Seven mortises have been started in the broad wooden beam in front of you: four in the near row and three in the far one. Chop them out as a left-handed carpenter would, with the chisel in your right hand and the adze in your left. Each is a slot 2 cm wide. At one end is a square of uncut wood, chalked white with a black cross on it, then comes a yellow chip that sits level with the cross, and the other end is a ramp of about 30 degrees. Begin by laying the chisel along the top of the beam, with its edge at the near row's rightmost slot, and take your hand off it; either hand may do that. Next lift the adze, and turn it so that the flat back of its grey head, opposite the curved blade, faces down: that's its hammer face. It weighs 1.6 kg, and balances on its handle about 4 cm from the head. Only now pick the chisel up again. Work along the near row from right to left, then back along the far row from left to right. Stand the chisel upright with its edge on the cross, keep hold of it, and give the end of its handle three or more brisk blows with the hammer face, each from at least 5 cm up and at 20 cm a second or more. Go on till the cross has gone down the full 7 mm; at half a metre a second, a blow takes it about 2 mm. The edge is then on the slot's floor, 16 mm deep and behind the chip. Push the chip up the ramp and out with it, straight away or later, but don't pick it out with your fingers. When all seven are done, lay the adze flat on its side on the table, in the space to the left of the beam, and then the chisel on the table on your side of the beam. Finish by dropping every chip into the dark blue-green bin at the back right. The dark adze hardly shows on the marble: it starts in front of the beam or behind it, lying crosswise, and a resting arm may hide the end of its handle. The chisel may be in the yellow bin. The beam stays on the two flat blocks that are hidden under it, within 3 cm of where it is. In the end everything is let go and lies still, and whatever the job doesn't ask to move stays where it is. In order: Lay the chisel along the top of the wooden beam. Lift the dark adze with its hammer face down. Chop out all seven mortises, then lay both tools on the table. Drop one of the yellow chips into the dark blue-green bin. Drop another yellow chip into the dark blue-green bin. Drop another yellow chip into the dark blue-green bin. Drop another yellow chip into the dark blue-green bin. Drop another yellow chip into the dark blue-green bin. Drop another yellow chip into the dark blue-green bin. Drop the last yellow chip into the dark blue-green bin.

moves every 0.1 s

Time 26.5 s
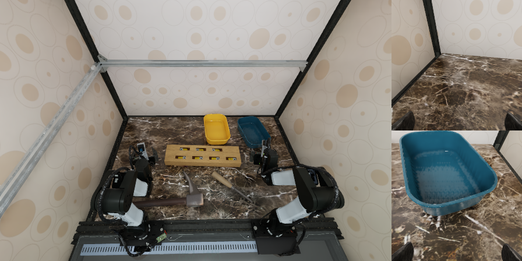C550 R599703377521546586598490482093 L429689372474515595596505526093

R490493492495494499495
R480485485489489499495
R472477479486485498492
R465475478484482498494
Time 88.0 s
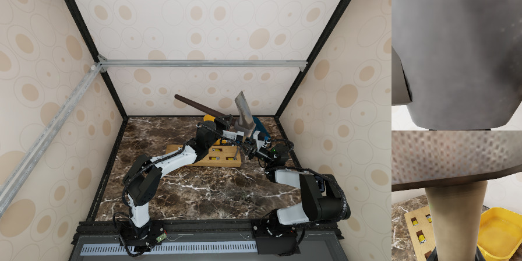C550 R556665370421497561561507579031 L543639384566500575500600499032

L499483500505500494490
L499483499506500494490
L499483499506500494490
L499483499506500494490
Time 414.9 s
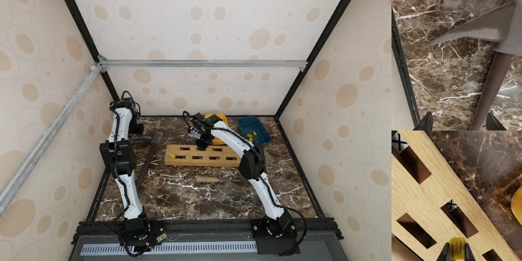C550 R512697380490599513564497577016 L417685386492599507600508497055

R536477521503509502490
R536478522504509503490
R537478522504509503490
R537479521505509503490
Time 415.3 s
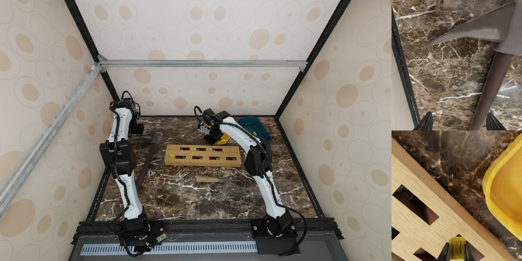C550 R526697386492599513573497569016 L417685386492599507600508497055

R535477523506508503490
R534478523506508503490
R534478523506508503490
R535479523506508503490
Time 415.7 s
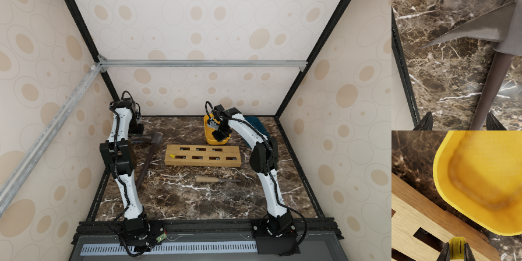C550 R536697392493599514579497561016 L417685386492599507600508497055

R536479522506508503490
R536479522507508503490
R536479522507508502490
R536479522507507502490
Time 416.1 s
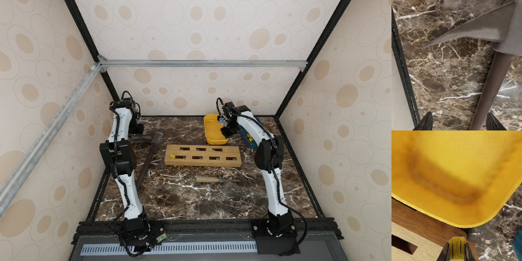C550 R550697398494599516585497552016 L417685386492599507600508497055

R536478523507507502490
R536478524508507502490
R536479525508508502490
R536484524507507502490
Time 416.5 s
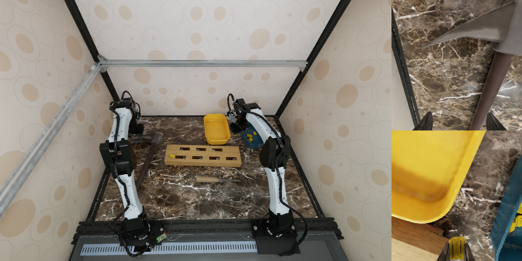C550 R564694405496598520591496541016 L417685386492599507600508497055

R536487525507507502490
R536492524506507502490
R536498524505507501490
R535502524505507501490
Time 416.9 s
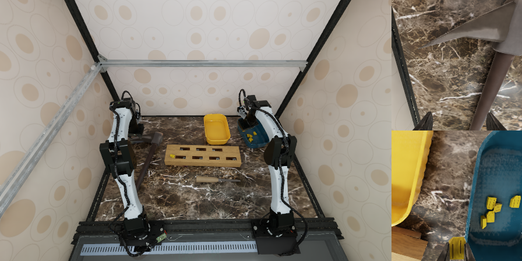C550 R577692410497597524595495531016 L417685386492599507600508497055

R522501519504504501490
R520500517504504501490
R518497518505504502490
R519497517505504502490
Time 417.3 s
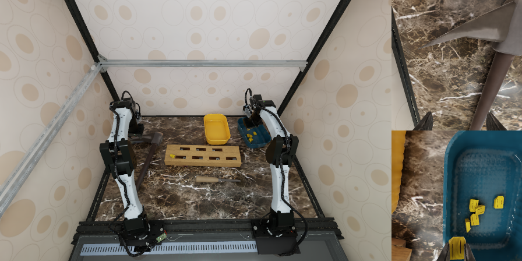C550 R585694414499596526597494525016 L417685386492599507600508497055

R513498514504502501490
R513499513504502501490
R511498513504502501490
R510498513504502501490
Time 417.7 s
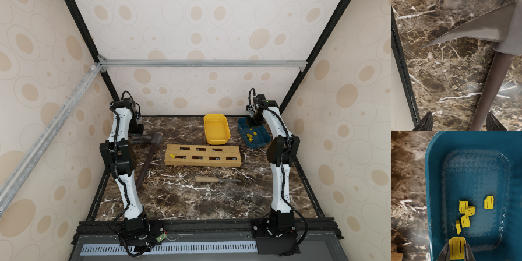C550 R590694416500596527597494522016 L417685386492599507600508497055

R510497513504502501490
R509498511504502501490
R508498510503501501490
R507498510503501501490
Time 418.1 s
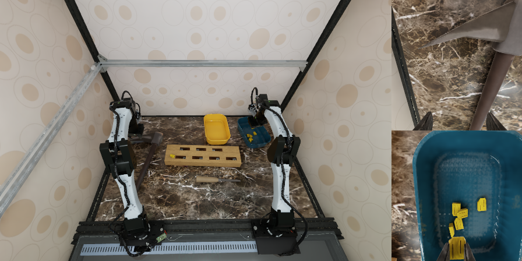C550 R593694418500596529598494519016 L417685386492599507600508497055

R507499511503501501490
R505499507
R503499505
R501498503502500501527
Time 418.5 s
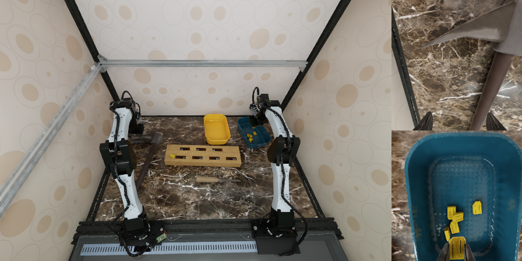C550 R595695419501595530598494518019 L417685386492599507600508497055

R499498503502500501527
R499497503502500501519
R499491505503500501500
R500490506504500501500
